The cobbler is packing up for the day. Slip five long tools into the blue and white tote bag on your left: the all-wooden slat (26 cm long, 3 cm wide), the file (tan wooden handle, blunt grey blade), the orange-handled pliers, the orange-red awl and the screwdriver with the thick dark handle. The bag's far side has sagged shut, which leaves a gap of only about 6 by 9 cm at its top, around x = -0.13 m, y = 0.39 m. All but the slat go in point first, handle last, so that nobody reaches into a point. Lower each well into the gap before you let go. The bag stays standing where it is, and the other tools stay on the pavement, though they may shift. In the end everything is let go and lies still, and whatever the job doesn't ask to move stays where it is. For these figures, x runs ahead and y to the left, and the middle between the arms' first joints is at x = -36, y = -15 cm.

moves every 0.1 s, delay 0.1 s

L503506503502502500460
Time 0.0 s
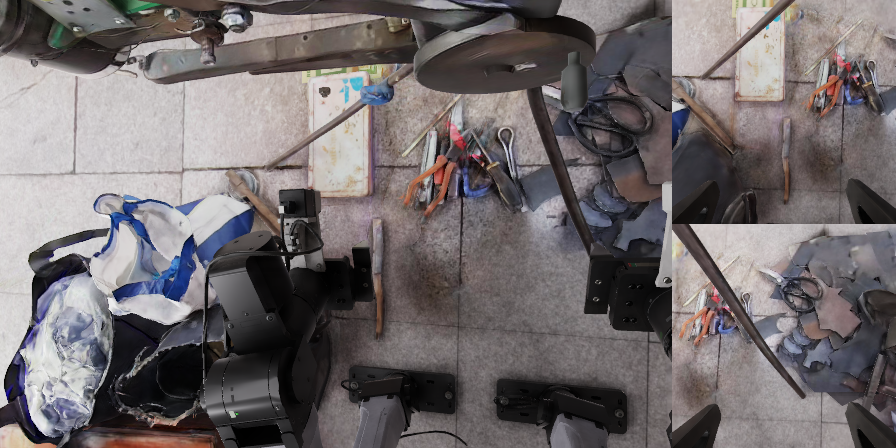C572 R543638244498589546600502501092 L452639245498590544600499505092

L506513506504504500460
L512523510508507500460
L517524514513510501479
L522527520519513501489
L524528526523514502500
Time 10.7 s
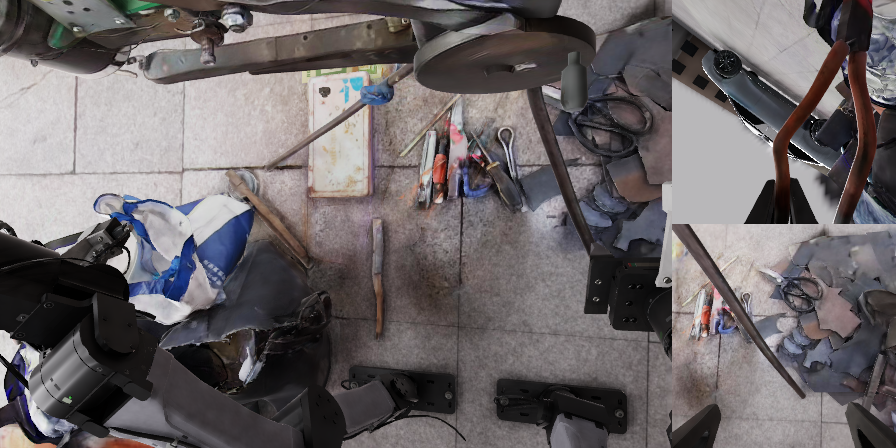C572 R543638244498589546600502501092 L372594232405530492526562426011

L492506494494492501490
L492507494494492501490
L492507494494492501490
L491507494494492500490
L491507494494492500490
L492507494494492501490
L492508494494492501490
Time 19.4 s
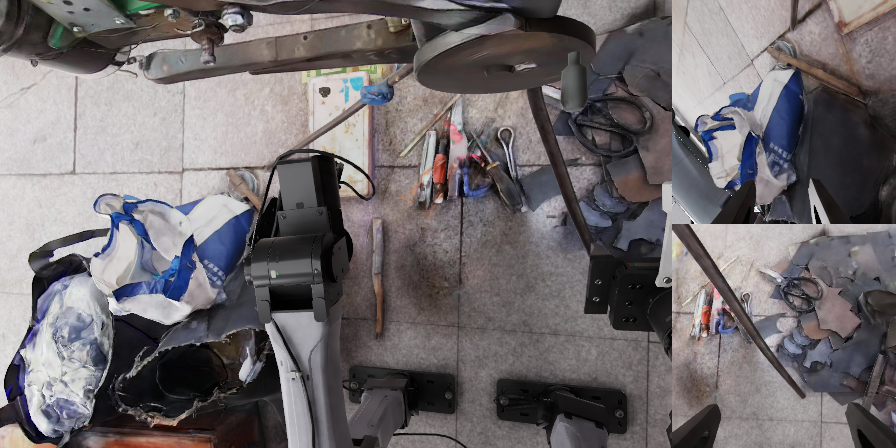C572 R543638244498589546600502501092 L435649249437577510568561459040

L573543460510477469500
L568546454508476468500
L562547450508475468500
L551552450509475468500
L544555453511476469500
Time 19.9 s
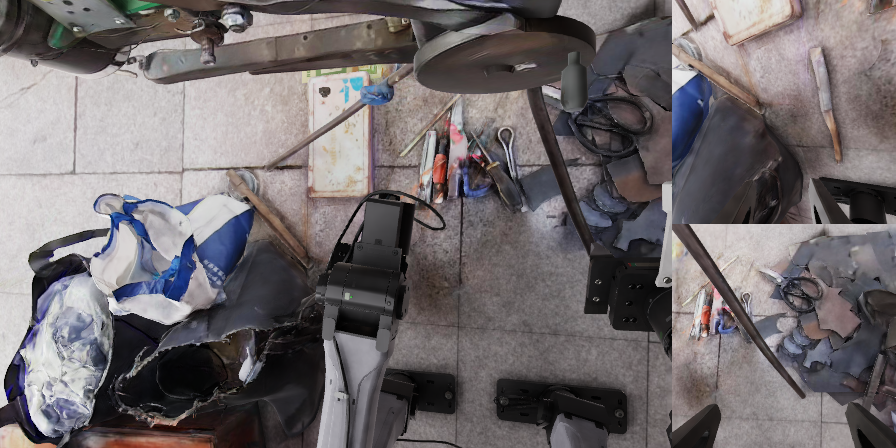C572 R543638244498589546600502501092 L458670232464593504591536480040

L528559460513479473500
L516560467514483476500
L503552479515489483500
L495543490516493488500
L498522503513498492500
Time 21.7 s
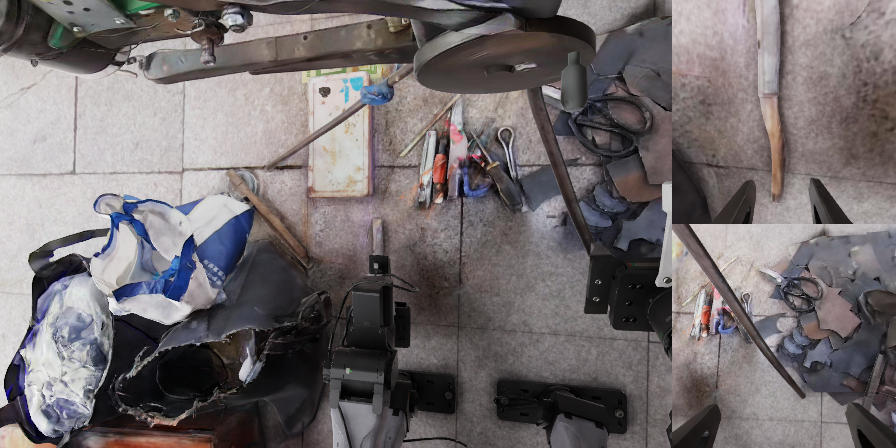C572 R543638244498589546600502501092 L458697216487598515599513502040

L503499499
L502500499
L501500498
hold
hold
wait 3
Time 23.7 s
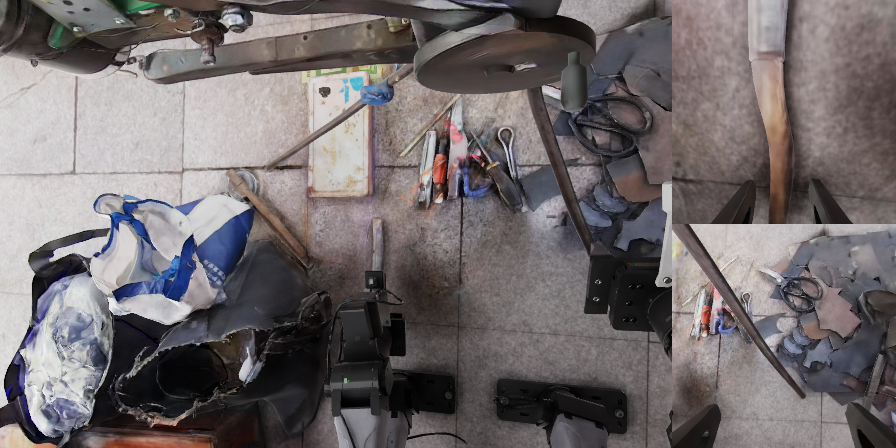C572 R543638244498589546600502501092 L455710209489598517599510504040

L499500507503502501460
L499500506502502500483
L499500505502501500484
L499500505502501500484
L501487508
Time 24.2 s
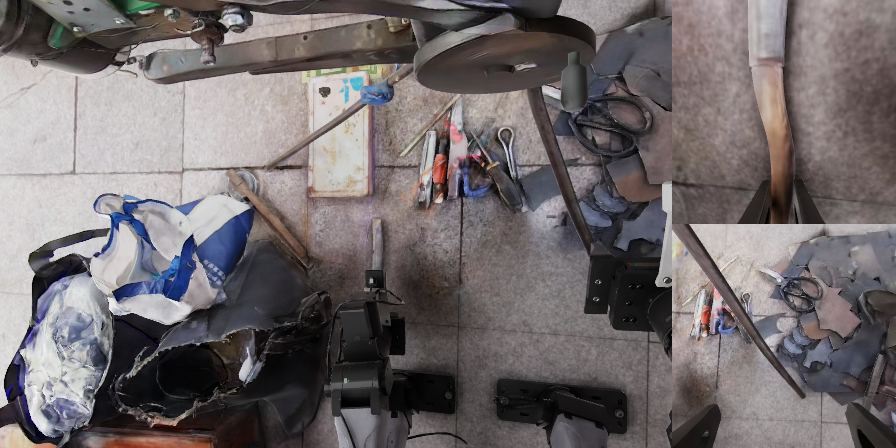C572 R543638244498589546600502501092 L455710209489598518599510504017

L503475511
L509460515
L515450518
L517451514
L516455509499497501490
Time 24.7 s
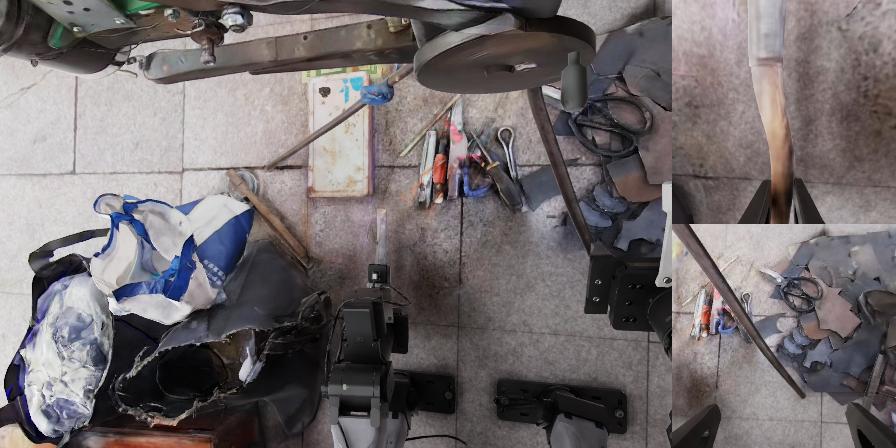C572 R543638244498589546600502501092 L460696216492597525600509499017

L511462503496495502490
L509465503496494503490
L502476501497494503490
L497486500499495504490
L494493499499495504490
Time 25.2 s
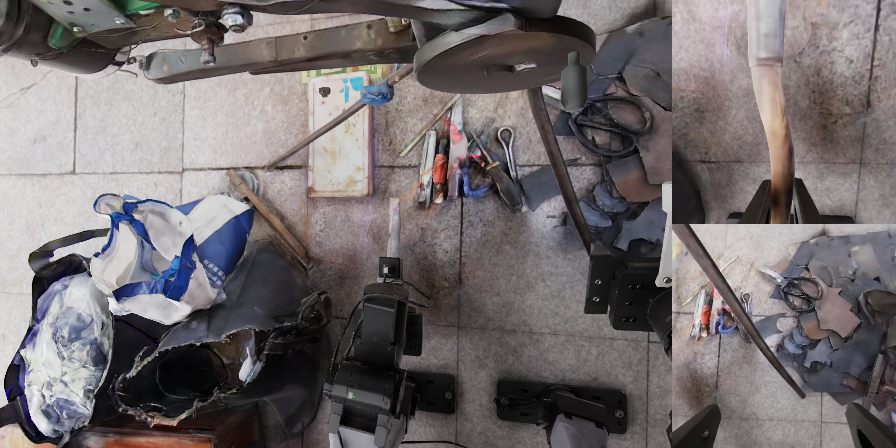C572 R543638244498589546600502501092 L466686217494598521600507500017

L494494500499496504490
L494494503500497504490
L495493504501498504490
L495493505502499504490
L495493505502499504490
L495493505501499504490
L495493505501499504490
L495493505501499504490
L495493505501499504490
L495493505501499504490
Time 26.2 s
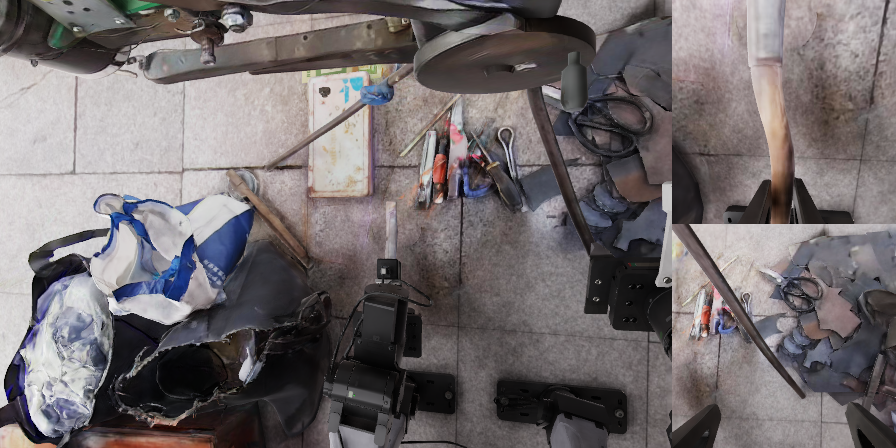C572 R543638244498589546600502501092 L465686216493598519600507502017

L495493504502499503490
L496494504502499503490
L496495504501499503490
L496495504501499503490
L497495504501499503490
L497495504502499503490
L497495504501499503490
L497495504
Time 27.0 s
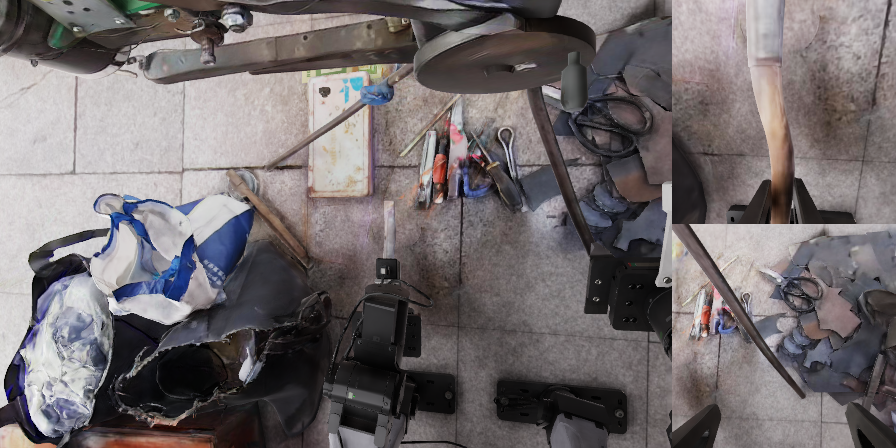C572 R543638244498589546600502501092 L465686216492598520600508502017

L497495503
L497494504
L497495504
L497495504
L497494504502499502490
L495483507503502505490
L492471510503505509490
L489452515505511515490
L486440516505515520490
L480430516504519525490
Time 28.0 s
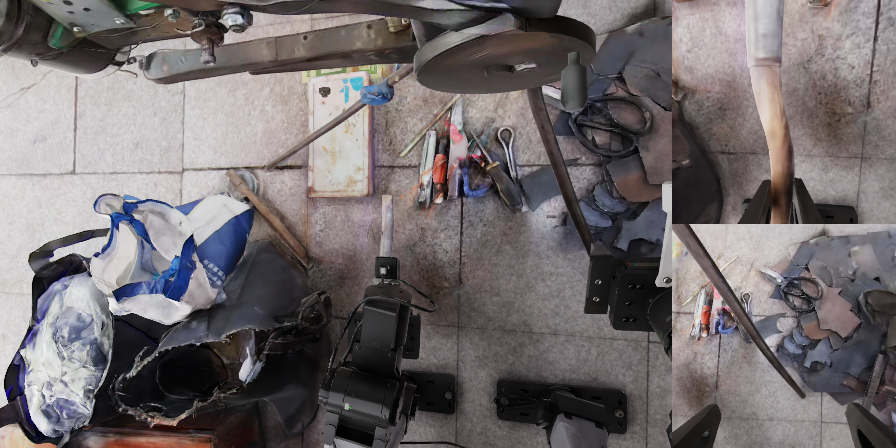C572 R543638244498589546600502501092 L465673220486595526599516495017

L474425515503520530490
L467423515502520535490
L464424515501520539490
L456428514498517542490
L450431515496515544490
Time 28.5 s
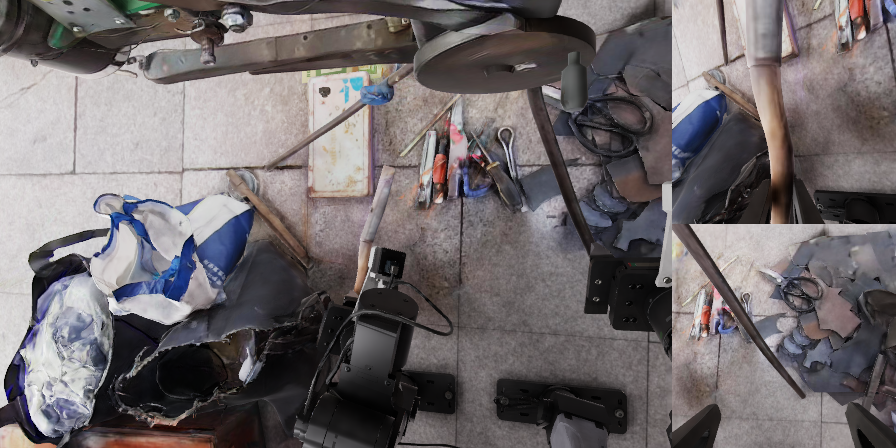C572 R543638244498589546600502501092 L457644228462584540584549476017

L442439511490510544490
L436443508486506544490
L432446500481501543490
L431445495478498541490
L429442490475494538490
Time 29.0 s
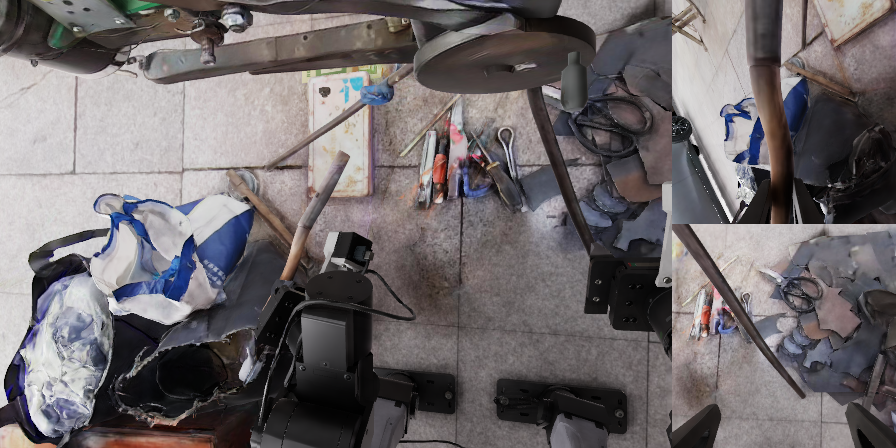C572 R543638244498589546600502501092 L437625232431564533552576461017

L429440487473490536490
L429438485472487533490
L431437484471484531490
L431435483472482529490
L433435483473479527490
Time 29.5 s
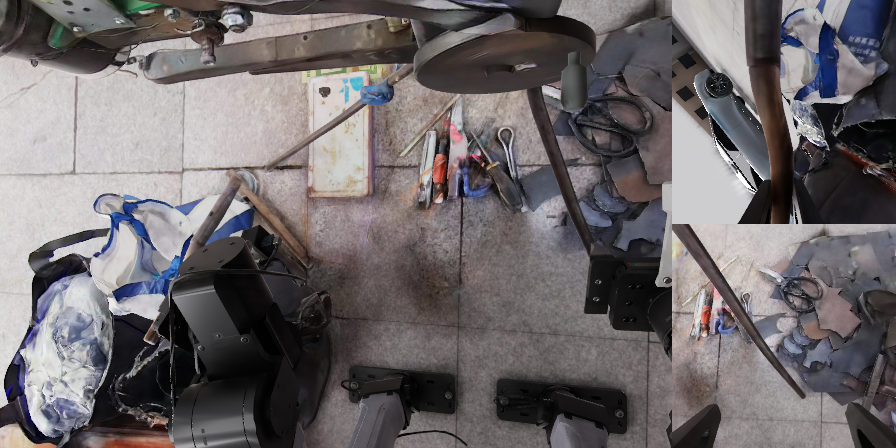C572 R543639244498589546600502501092 L410606228409541502533575443017

L434438482472477523490
L435442482472474521490
L436458483470474514490
L438472483469474508490
L450493489473480501490
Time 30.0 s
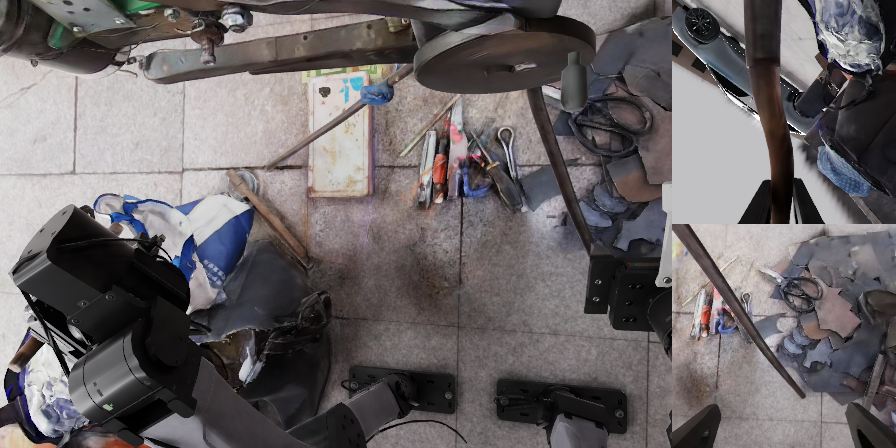C572 R543639244498589546600502501092 L382591222408518465538559429017

L461509493476486495490
L480508496484492496490
L491499496491494500490
L498494495495495502490
L499493495497495503490
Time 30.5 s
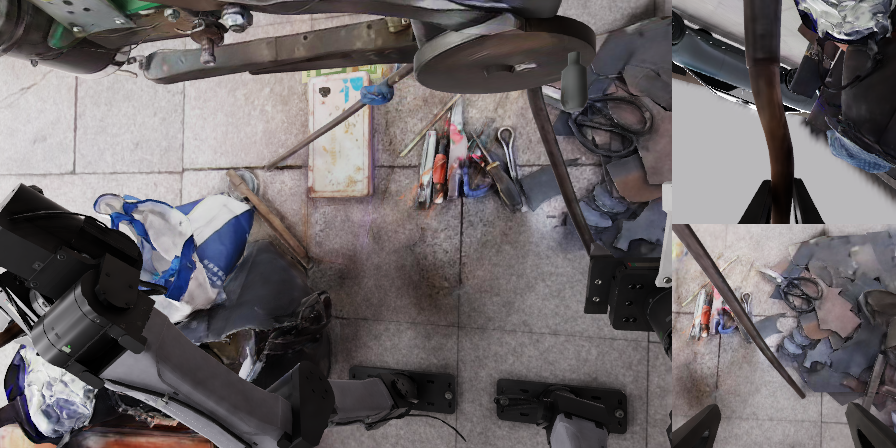C572 R543639244498589546600502501092 L373595222412516455547542423017

L499494495497495503490
L499497496496495503490
L498499496496495502490
L498498497497495502490
L499494495498496504490
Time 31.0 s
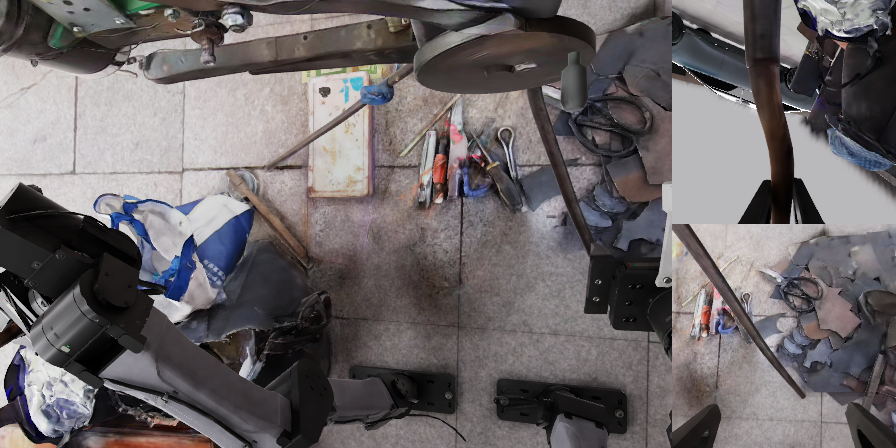C572 R543639244498589546600502501092 L373595222412516455547542422017

L499496496498496503490
L499497496498496503490
L501489493501496505490
L501489493501496505490
L496494496498496503490
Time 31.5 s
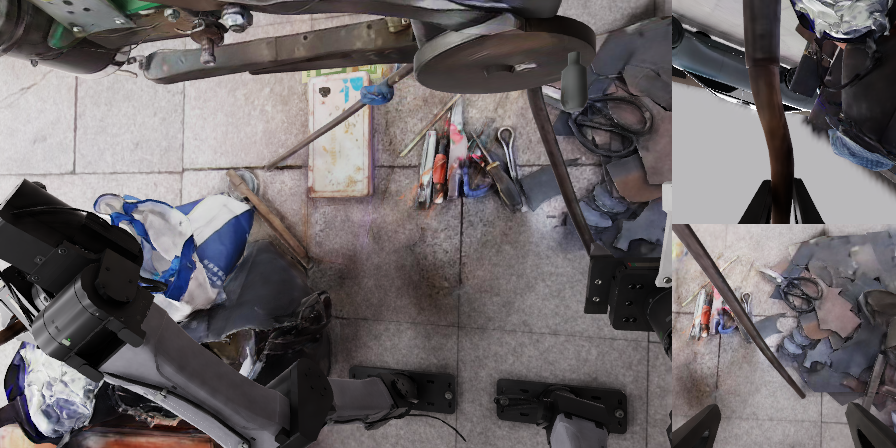C572 R543639244498589546600502501092 L372596222412516454548539422017

L491499498496496501490
L486512504492496498490
L482523511489496496490
L479536519487497493490
L477544524485497492490
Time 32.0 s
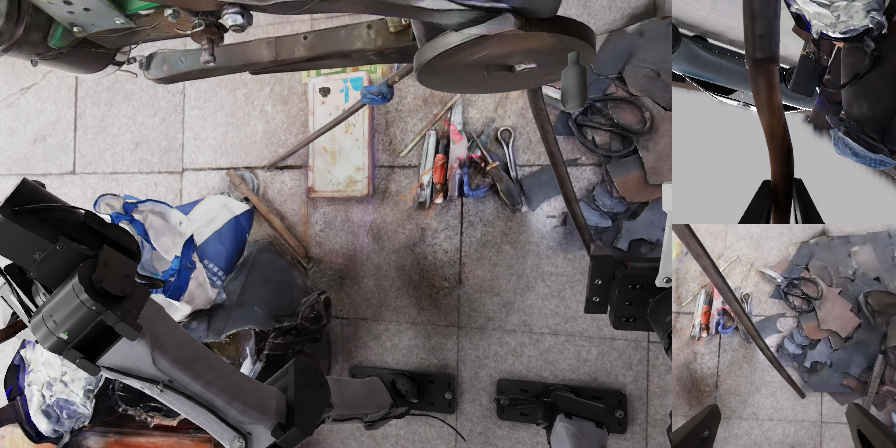C572 R543639244498589546600502501091 L369601224414517453550531419017

L477549525485498492490
L480550524485498492490
L482548521485498493490
L482547520486498494490
L483544515487498494490
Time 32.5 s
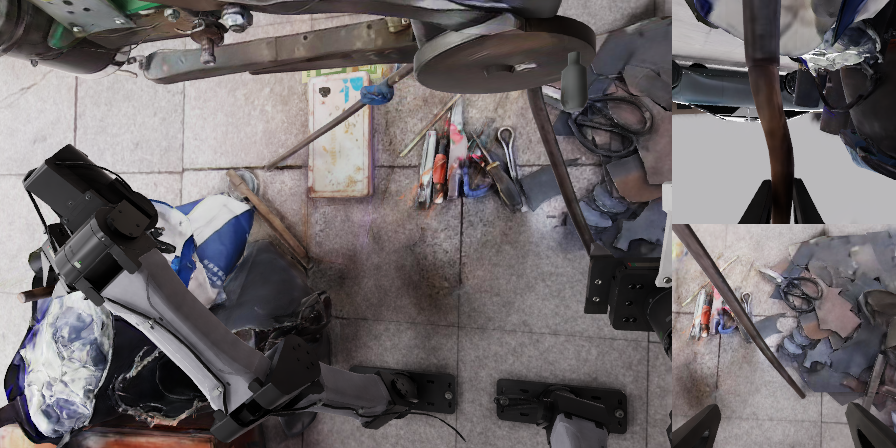C572 R543639244498589546600502501091 L362621232416521449553509416017

L485538511488497495490
L488528507491497498490
L491521505492498499490
L495511502494498501490
L496505501495498502490
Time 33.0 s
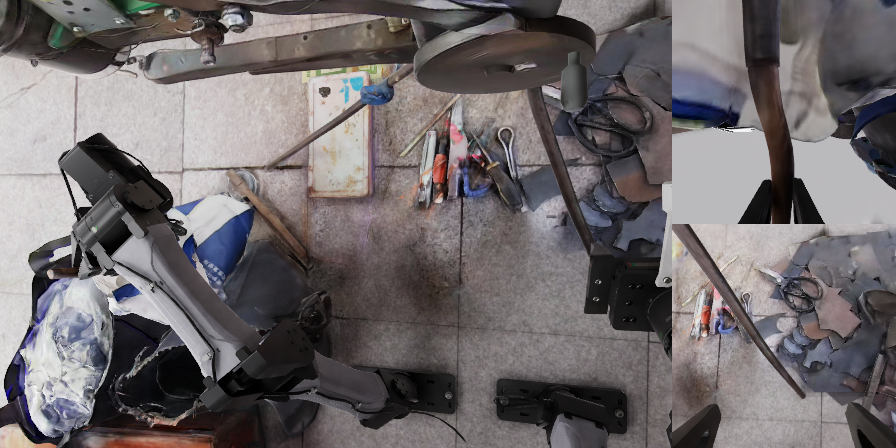C572 R543639244498589546600502501091 L359633236418522447554498416017

L496500500496498502490
L497500500496498502490
L497500500496498502490
L496500500496498503490
L496500500497498503490
L496500500496498502490
L497500500496498502490
L497500499496498502490
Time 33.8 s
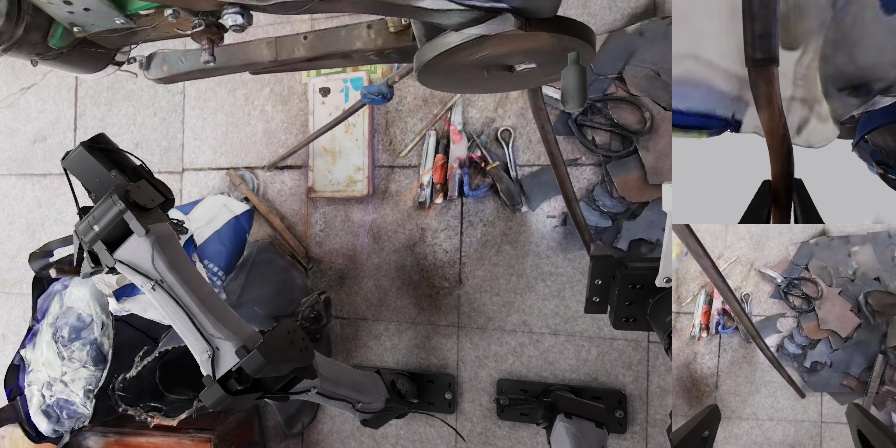C572 R543639244498589546600502501091 L359633236418522448553499416016

L497500500496498502490
L497500500496498502490
L497500499496498502490
L496500500496498503514
L496500500496498503513
L497500499496498502512
L497500499495498502500
L497500499495498502500
L497500499495498502500
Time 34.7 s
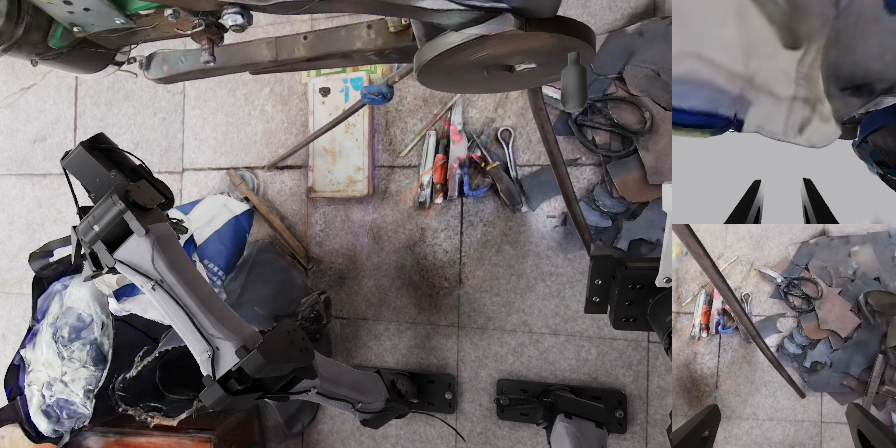C572 R543639244498589546600502501091 L359633236418522448553499415029

L497501499495498502500
L497500499495498502500
L497501499495498502500
L498501499495498501500
L498501498495498501500
L498501498495498502500
L497500499496498502500
L497501499495498502500
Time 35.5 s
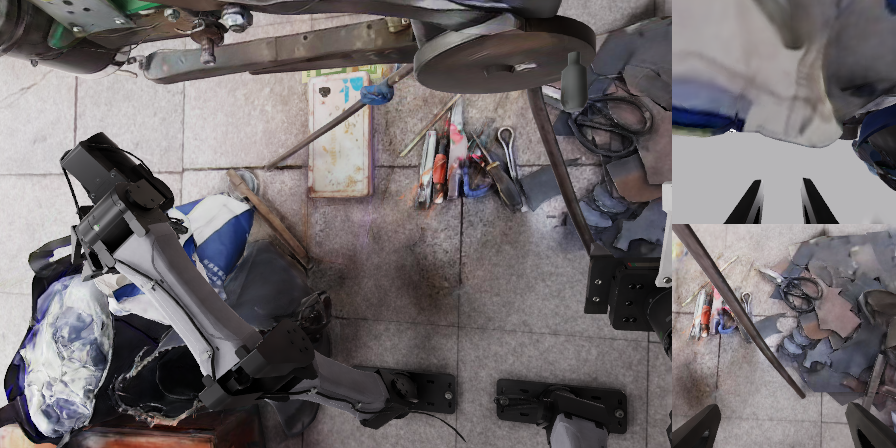C572 R543639244498589546600502501091 L359633236418522448553499415029

L498500498495498502500
L498500498495498502500
L498500498495498502500
L498499498495498502500
L498499498495498502500
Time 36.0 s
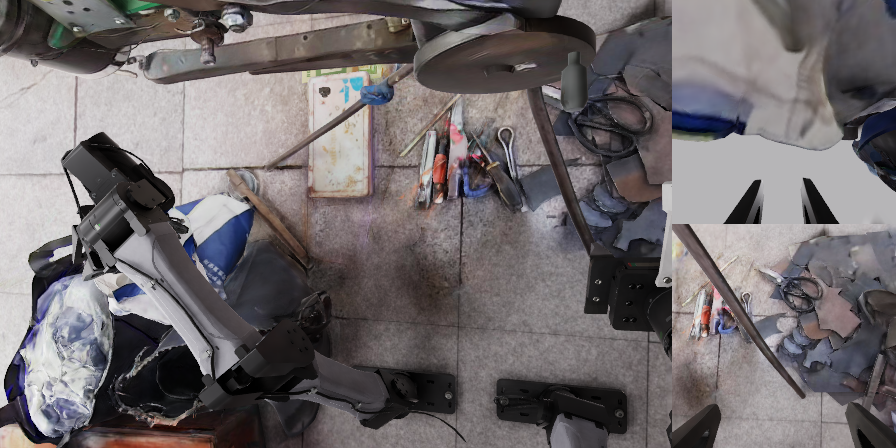C572 R543639244498589546600502501091 L359633236418522448553499415029

L498499498496498501500
L498500498496498501500
L498500498496498501500
L498500499497498501500
L498500499497498501500
L498500499497498501500
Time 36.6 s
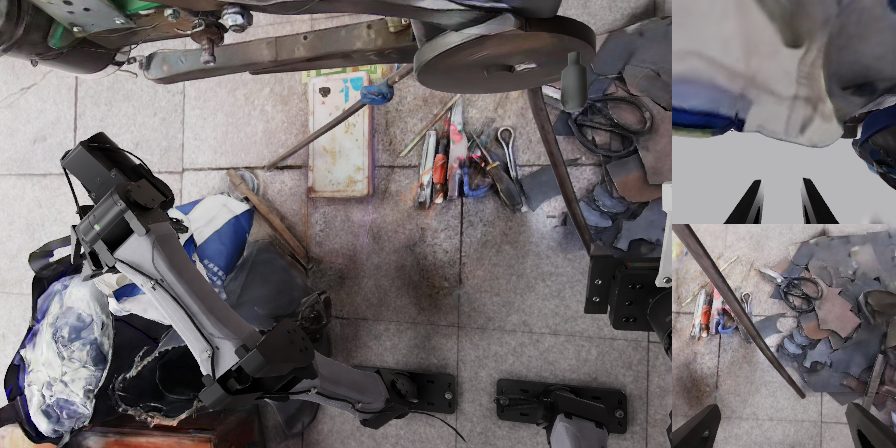C572 R543639244498589546600502501091 L359632236417521448554500416029

L498503499496498501500
L498504499495498500500
L498504499495498500500
L499495498499498504500
L501487498503499507500
L507471500510500512500
L514454500516501517500
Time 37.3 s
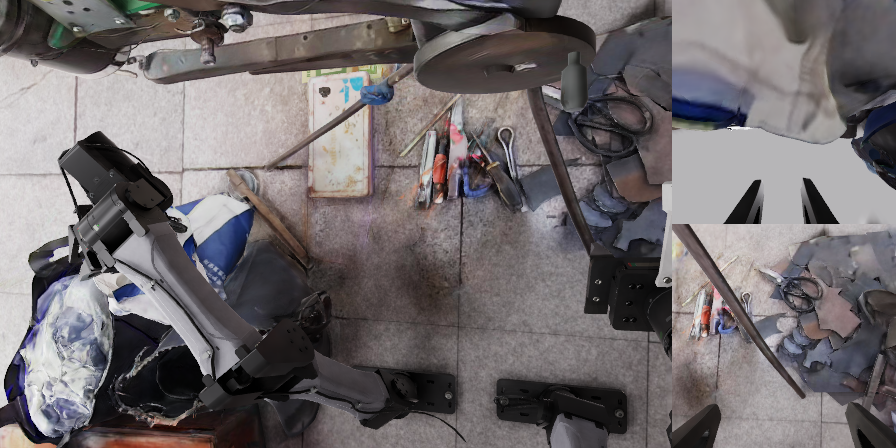C572 R543639244498589546600502501091 L358632237417520448554502416029

L524438496525503521500
L532431492531505523500
L535445492535506520507
L533461495538507517507
L530486503540507512500
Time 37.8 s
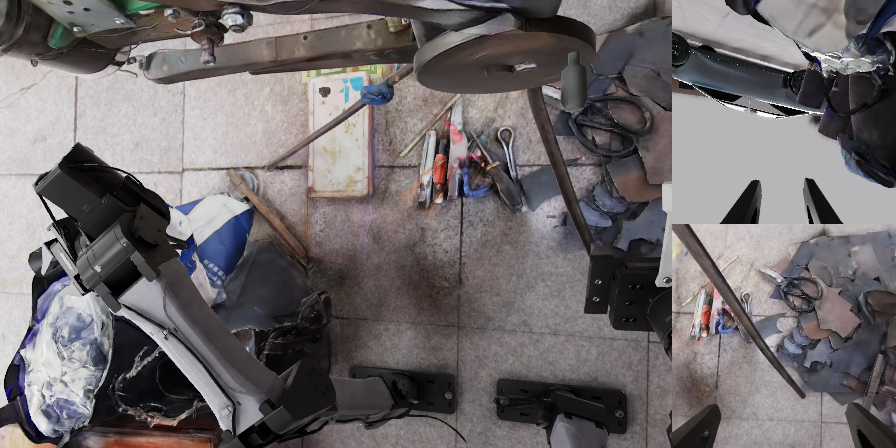C572 R543639244498589546600502501091 L369611233411517458545539420035

L530503509541508507500
L531515514543506504500
L534522513544505501500
L536527511544502497500
L537531509544501494500
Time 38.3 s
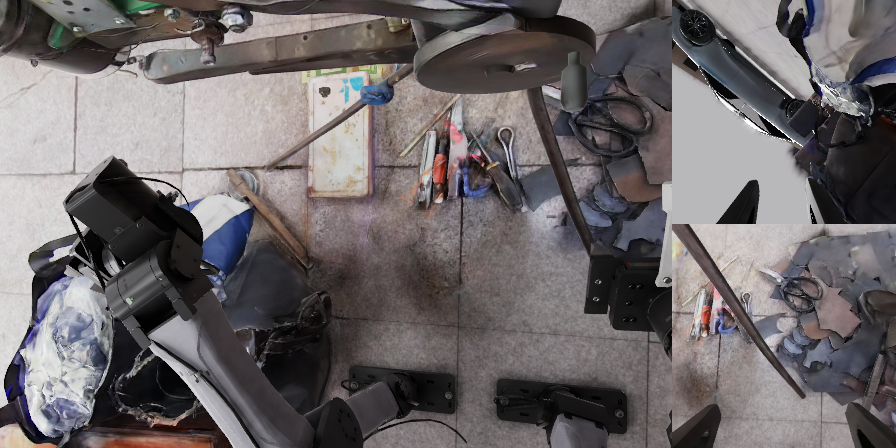C572 R543639244498589546600502501091 L381616237407528475537573443035

L537534509544498491500
L537537509543496488500
L536539511542494486500
L535542511541492483500
L534543511539490481500
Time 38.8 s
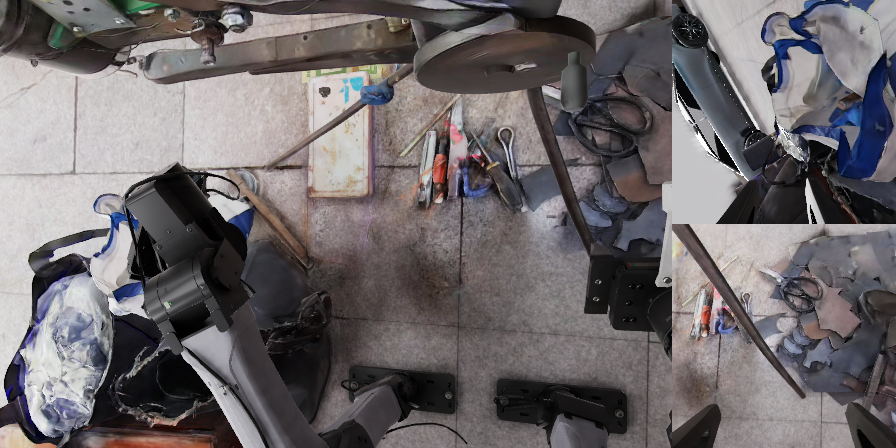C572 R543639244498589546600502501091 L394629241413548490549585481035

L533543512539489480500
L533543514538488478500
L533544517537487477500
L532543523537486476500
L531545528536485475500
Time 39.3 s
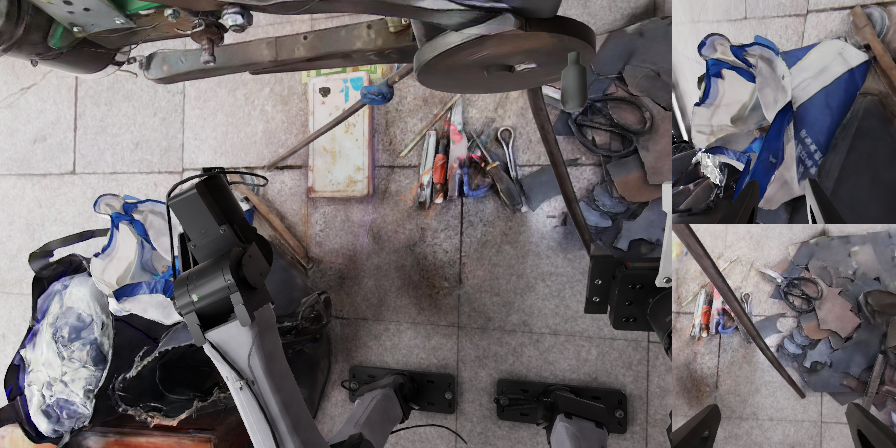C572 R543639244498589546600502501091 L404647243430571500570569519035

L530550536535484475500
L529554541533483474500
L524562541528482476500
L518570538522481477500
L506580529513480480500
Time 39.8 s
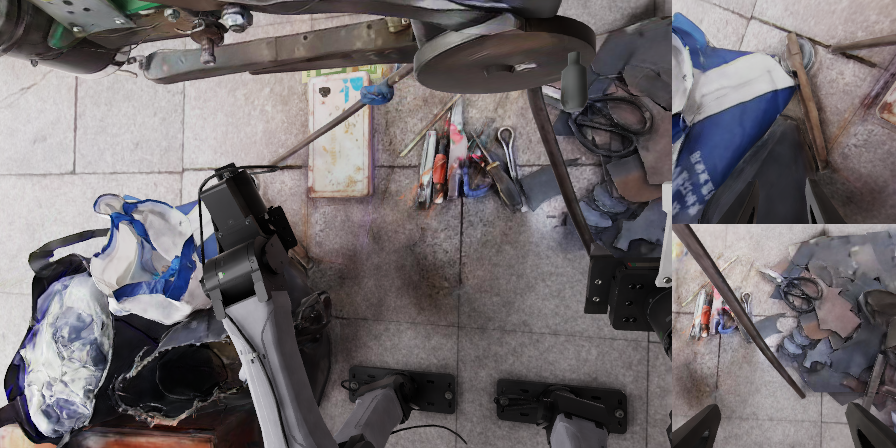C572 R543639244498589546600502501091 L412669251451587510578538550035

L497583520507479483500
L487568510504482488500
L479553502502484492500
L483529503503489496500
L491515505504494498500
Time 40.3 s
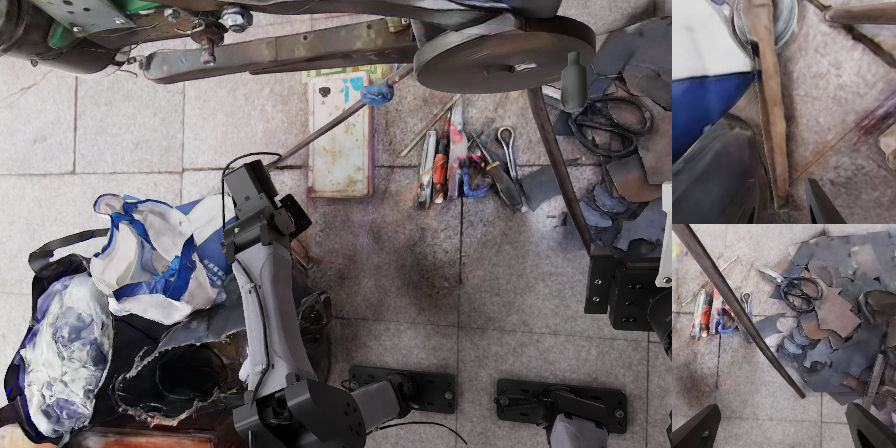C572 R543639244498589546600502501091 L408694252463593500571528565035

L499508507504497498500
L501507506503498498500
L503507505502498497500
L503507504502499497500
L502507504502499497500
L503507504502499497500
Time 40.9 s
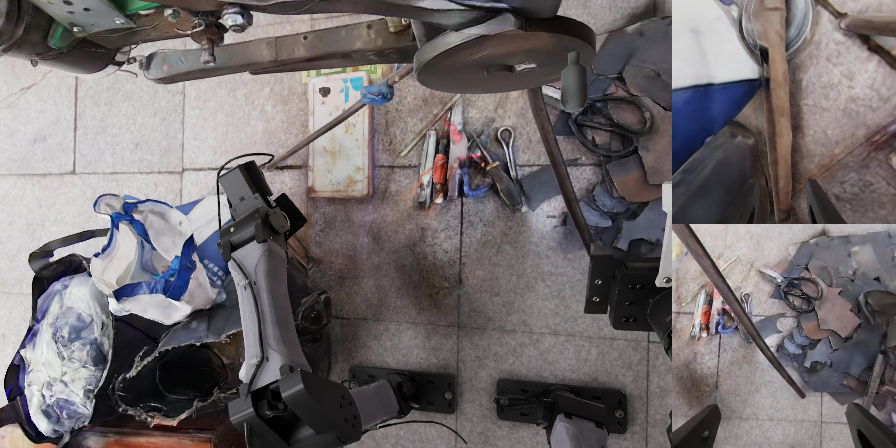C572 R543639244498589546600502501091 L407695252462593501570527566035

L503507504502499497500
L503507504502499498500
L503507504502499498500
L503507504502499498500
L502507503501499498500
L502506503501499498500
L502506503501499498500
L502506503501499498500
L502506503501498498500
L502506503501498498500
L502506503501499498500
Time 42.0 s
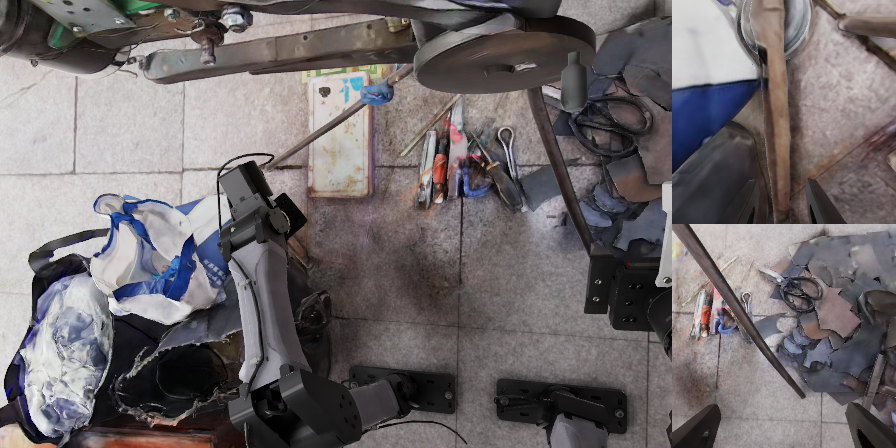C572 R543639244498589546600502501091 L407695253462593502570527567035

L502506503
L502506503
L502506503
L495516501499497497500
L489526500498495496500
L488531498496495495500
L487527498497495496500
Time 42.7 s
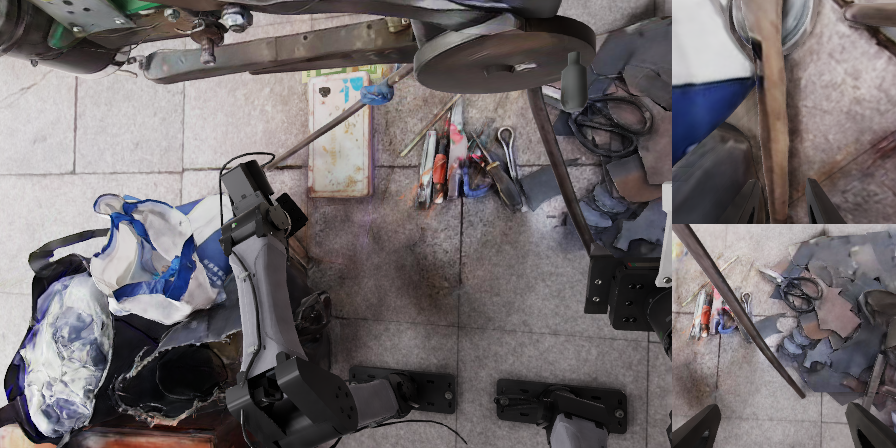C572 R543639244498589546600502501091 L406702251466594497569528567035

L490518501498496497500
L492513504499497498500
L494510505
L494508504500498498500
L495506504
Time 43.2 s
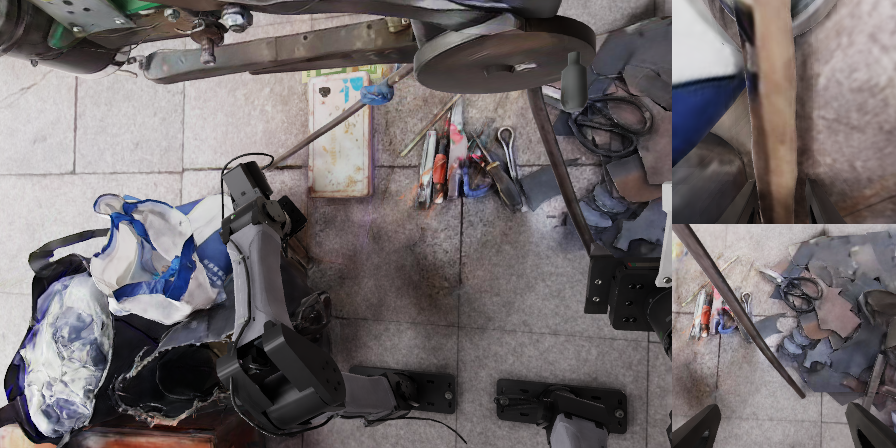C572 R543639244498589546600502501091 L404708250469595491568529567035

L496505504
L497502504501498499465
L498502503501498499465
L498502504501499499476
L498502503501499499476
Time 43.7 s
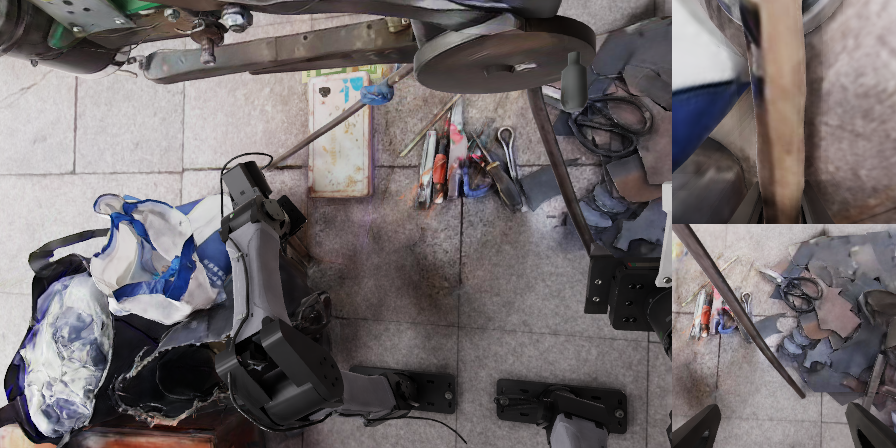C572 R543639244498589546600502501091 L403709250469595491568529568025

L498502503501499499476
L500490506
L503477508
L511463511
L520454509
L528451506502501500490
L529446505506503502490
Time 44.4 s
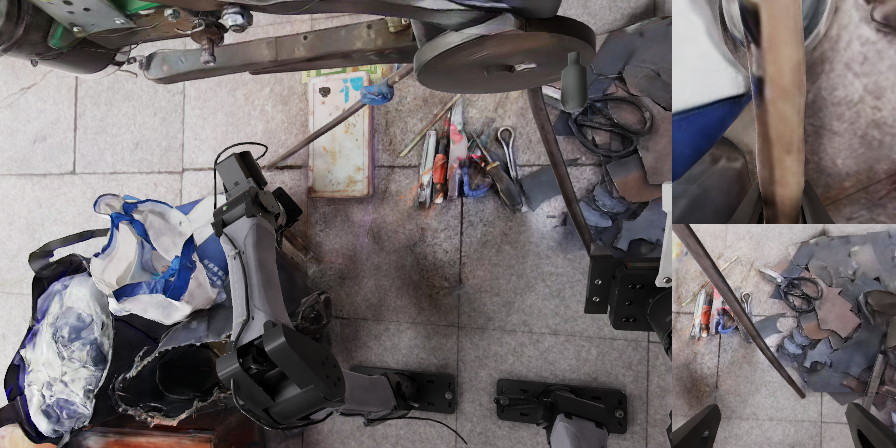C572 R543639244498589546600502501091 L406701255469595492568528568025

L526445503509504504490
L522448502510504504490
L515465499506502502490
L510481495
L506491494
